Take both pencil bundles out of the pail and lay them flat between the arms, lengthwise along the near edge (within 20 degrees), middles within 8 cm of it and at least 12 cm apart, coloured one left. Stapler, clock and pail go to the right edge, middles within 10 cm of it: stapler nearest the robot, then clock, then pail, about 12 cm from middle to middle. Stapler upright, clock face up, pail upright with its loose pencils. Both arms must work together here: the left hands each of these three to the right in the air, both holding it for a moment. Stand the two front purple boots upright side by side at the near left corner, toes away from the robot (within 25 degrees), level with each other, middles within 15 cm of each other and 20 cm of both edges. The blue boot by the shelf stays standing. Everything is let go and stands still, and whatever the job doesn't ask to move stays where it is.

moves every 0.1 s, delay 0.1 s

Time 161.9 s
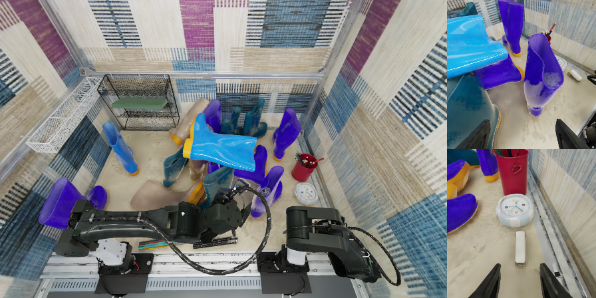C550 R601695311512545589599500487045 L517645316556545570577504436070

L522480503506495490500
L519482504506495491500
L516483504506495492500
L515482504506495492500
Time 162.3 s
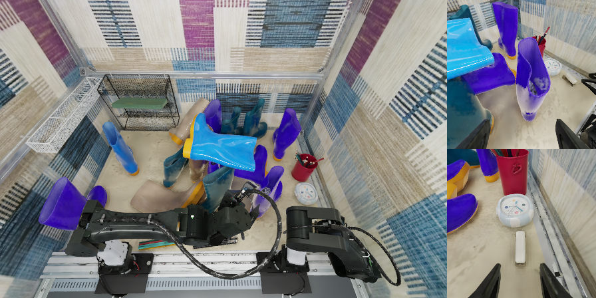C550 R601695311512545589599500487045 L522645315557543570576503435070

L514482504506495492500
L513482504506495492500
L513483504506495493500
L511483505505495493500
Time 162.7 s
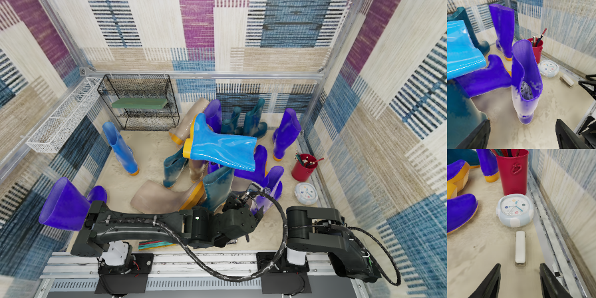C550 R601695311512545589599500487045 L525645314558542570576503435070

L509482505505494493500
L506482506505494493500
L505483506505494493500
L504485506505494494500
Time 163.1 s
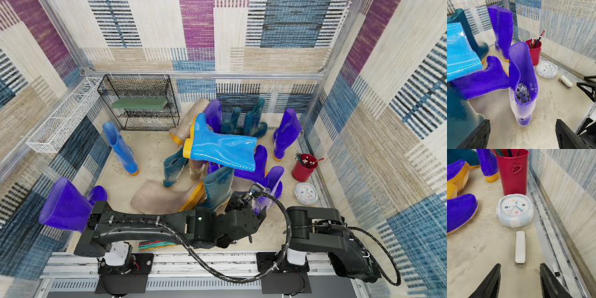C550 R601695311512545589599500487045 L527644314559541570576503435070

L504485506505494494500
L503486505504495494500
L501489504503496495500
L500493504502498497500
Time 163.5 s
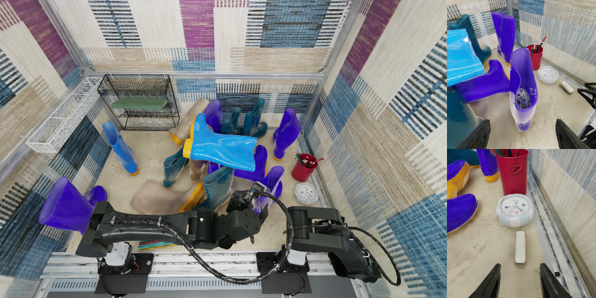C550 R601695311512545589599500487045 L528642315558537573578502437070

L500496502
hold
hold
hold
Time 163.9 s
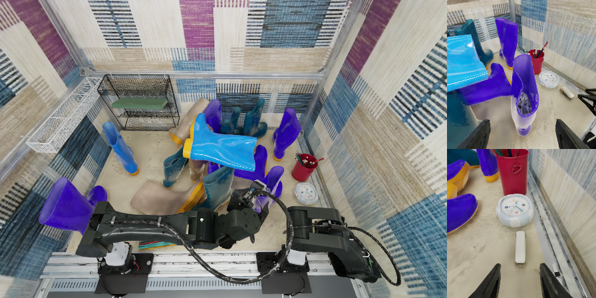C550 R601695311512545589599500487045 L528640316557534574579501439070

hold
L506514504505500497500
L512527508510500493500
L511529508510499494500
L516525514509499493500
L521513520509499490500
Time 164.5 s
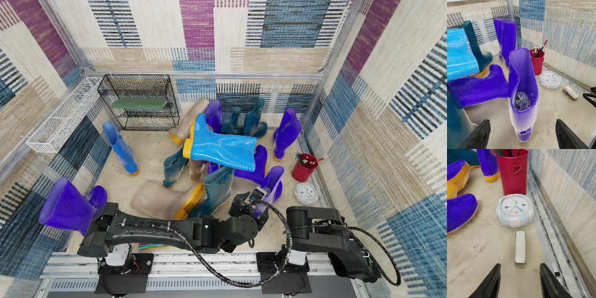C550 R601695311512545589599500487045 L531649316559528576578504438070

L514507518506499491500
L513509522504499495500
L513507520502500497500
L512505517
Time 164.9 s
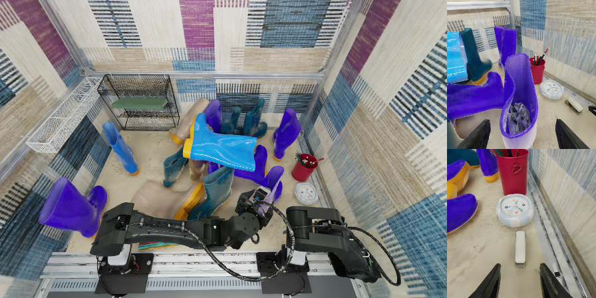C550 R601695311512545589599500487045 L536652321559519578580502440070

L513503516
L513500514
L513499513
L510502511
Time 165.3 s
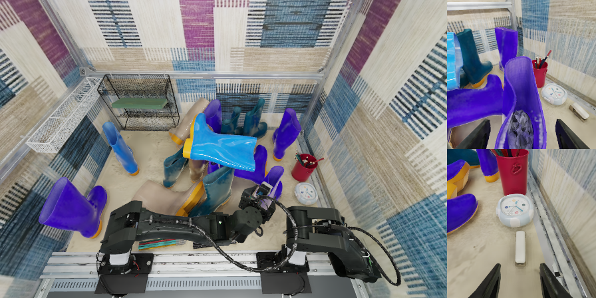C550 R601695311512545589599500487045 L539653326558518579580502440070

L509505509
L508505508
L509504508
L508503509
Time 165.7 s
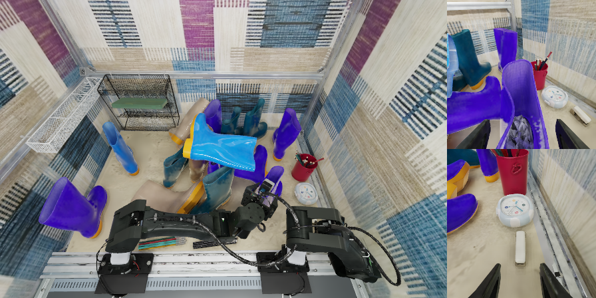C550 R601695311512545589599500487045 L541653329559518579580501440070

L508503510
L507503507
L505504505
L504504503
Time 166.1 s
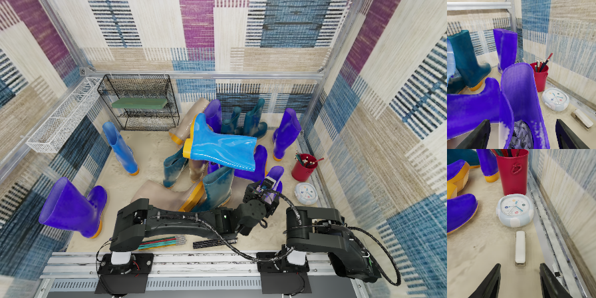C550 R601695311512545589599500487045 L543653331559518579580501440070

L503503502499502501460
L503503502499502501460
L503504502499502501460
L502504503499501501460
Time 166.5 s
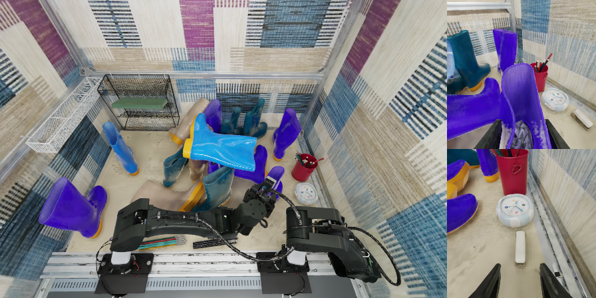C550 R601695311512545589599500487045 L543653331559518579580501440045

L502504502499501501460
L502504502500501500460
L501504502
L501504501
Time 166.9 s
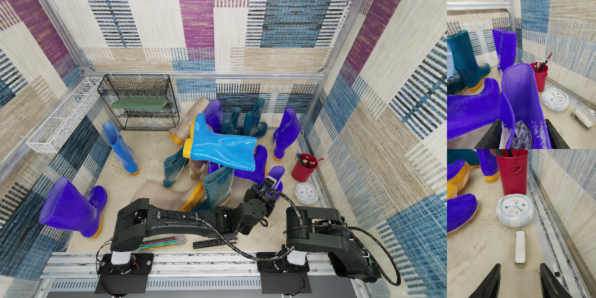C550 R601695311512545589599500487045 L543653331559518579580501440045

L501504501
L501504501
L501504501
L501504501
L501504501
L501504501
L499491499
L498478497
L495466494498500501490
L492454490497500501490
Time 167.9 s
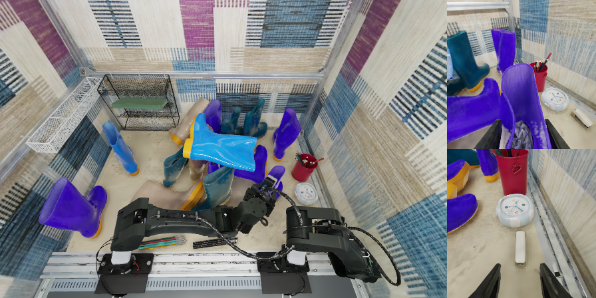C550 R601695311512545589599500487045 L544652332560519578579502439045

L487447483494499503490
L481439479491498504490
L481444480494498501490
L483452485497497496490
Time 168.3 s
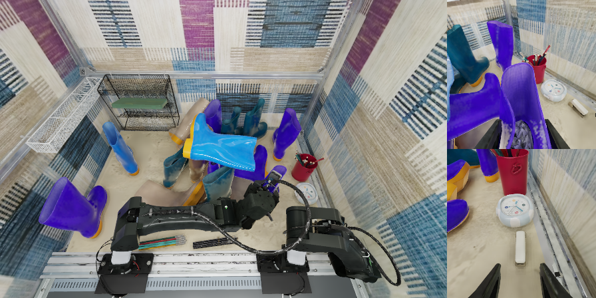C550 R601695311512545589599500487045 L543647330558533575577506437045

L486462491500497493490
L488461495502496491490
L489457496503496490490
L489457496503496490490
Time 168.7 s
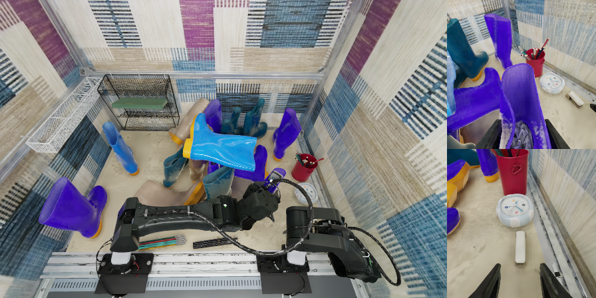C550 R601695311512545589599500487045 L542647327557538573577507436045

L489458496504496490490
L490459497504497490490
L492461500503497490490
L494467504503497490490
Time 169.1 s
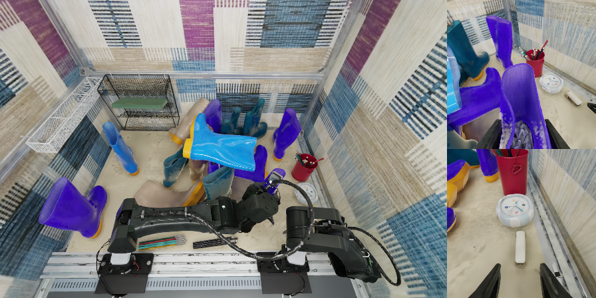C550 R601695311512545589599500487045 L540643325557537574577506437045

L498479505502497493490
L501493504501499496490
L504503502
L505507501
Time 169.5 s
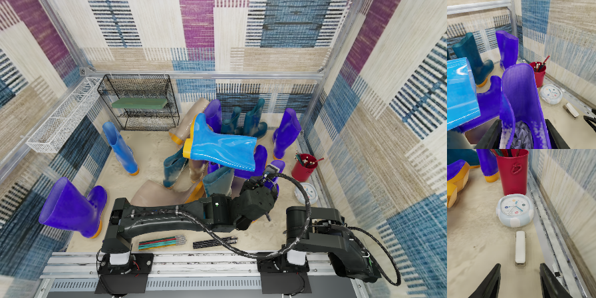C550 R601695311512545589599500487045 L538635326557530576580502440045

L505508500
L505508499
L505509498
L504509498
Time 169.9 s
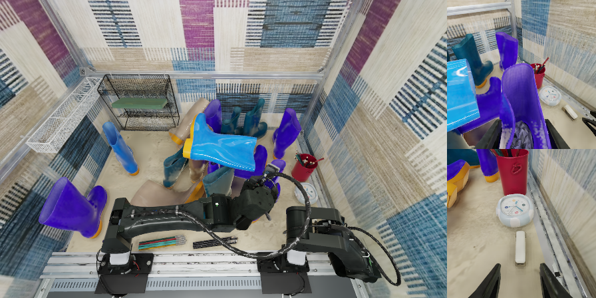C550 R601695311512545589599500487045 L539634326557529576580501440045

L504510499
L503509499
L503509499
L502509500
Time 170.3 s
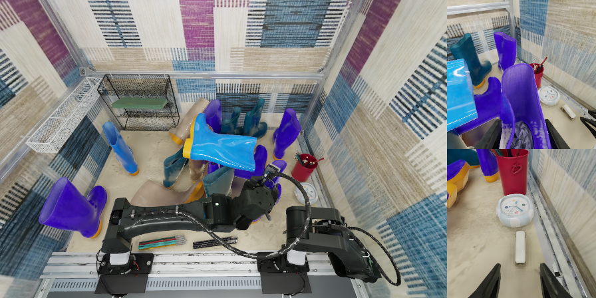C550 R601695311512545589599500487045 L539634326559529576579500439045

L501508500
L501507500
L501505500
L501502501
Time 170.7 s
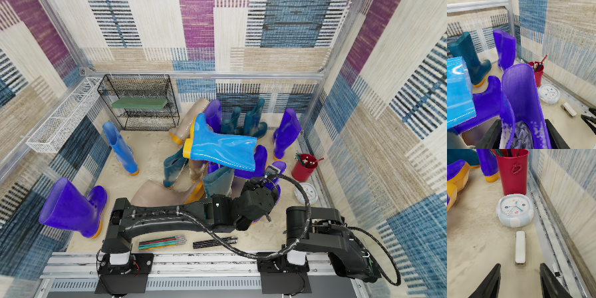C550 R601695311512545589599500487045 L539636326558530575579501438045

L501501501
hold
hold
L500498500
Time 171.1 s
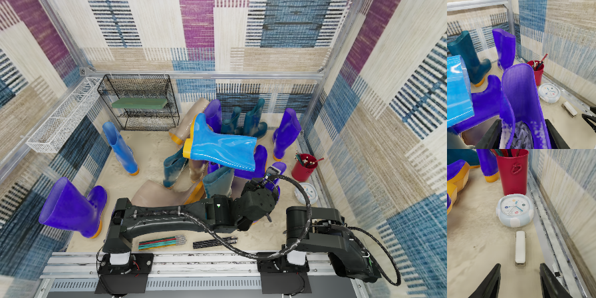C550 R601695311512545589599500487045 L540637326558531575579502438045

L499498500
L500497500
L489492491499502501490
L478487483497504502490
L467482475496506503490
L466480476496506503490
L460473475496507501490
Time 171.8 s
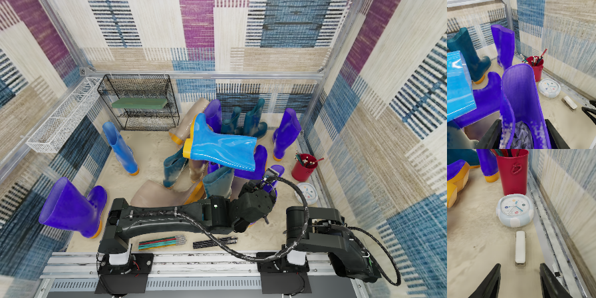C550 R601695311512545589599500487045 L536637323559534573577504436045

L457472477496508500490
L452478476495509501490
L460485480496507503490
L459489482497509503490
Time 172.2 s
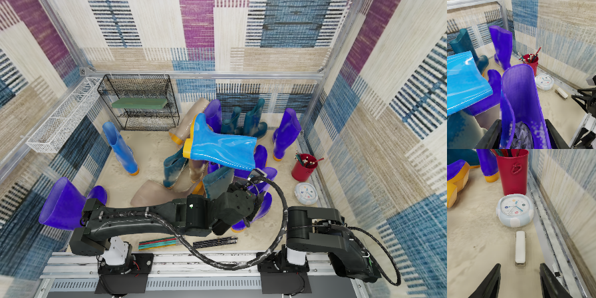C550 R601695311512545589599500487045 L526630317564536568572501431045

L458493483497511504490
L452496482497514504490
L460494486498511504490
L459492488498512502490
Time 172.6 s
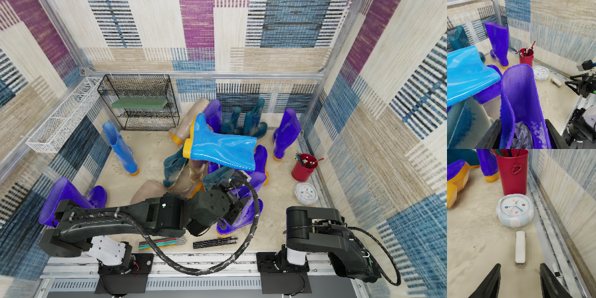C550 R601695311512545589599500487045 L514628313570539560565501424045

L458493492498513502490
L452498492497515503490
L462499492498513503490
L463498489498513503490
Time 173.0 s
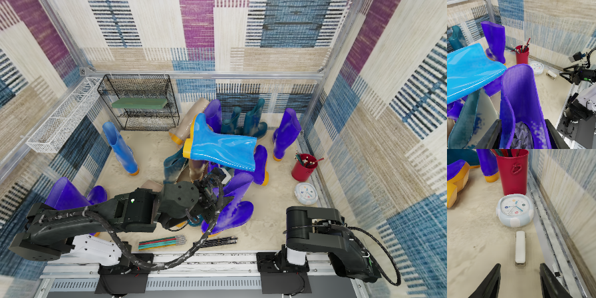C550 R601695311512545589599500487045 L502624312575540552557500418045

L463499486497515503490
L458500485496516504490
L464501486496513504490
L464499483496511504490
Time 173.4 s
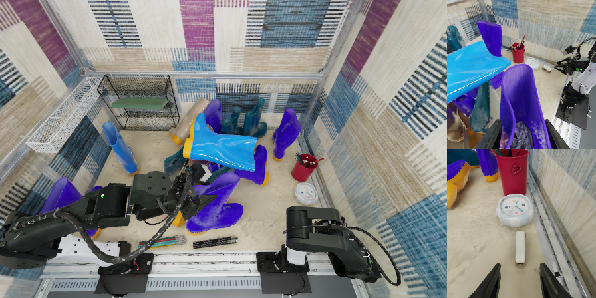C550 R601695311512545589599500487045 L490622311580541544549499413045

L465499481496509505490
L460497480495508506490
L466495484496507505490
L462488488496503504490
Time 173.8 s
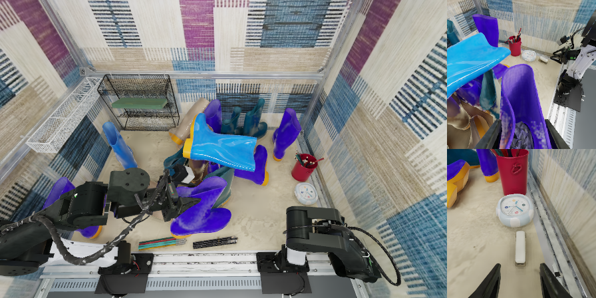C550 R601695311512545589599500487045 L480621308580546538544499410045

L460485491497500503490
L455484492497498504490
L463490493497499504490
L463492497496496505490
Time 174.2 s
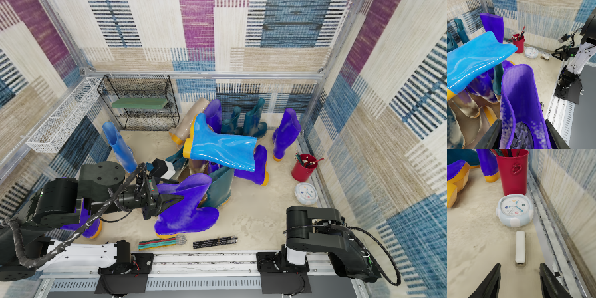C550 R601695311512545589599500487045 L469615308579547540546499411045

L462493501496494506490
L459492505495491507490
L469496502496494506490
L470501505495491506490
